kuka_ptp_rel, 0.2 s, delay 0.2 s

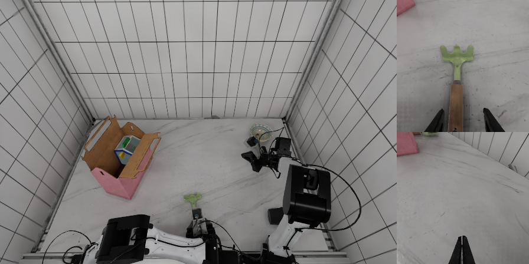R joints -13 101 55 -7 -52 -49, 410 -266 108, 54 68 -50, 79 -61 3, 0. L joints -91 124 82 -56 -54 -106, 131 -62 60, 81 10 -57, 17 -98 7, 45. Camera -130 -64 898, 66 1 -75, 0 -100 -1

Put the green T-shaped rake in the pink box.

L: PTP_REL {A1 0.29, A2 1.51, A3 -1.05, A4 2.14, A5 -0.40, A6 0.48}
L: GRIP(45.8)
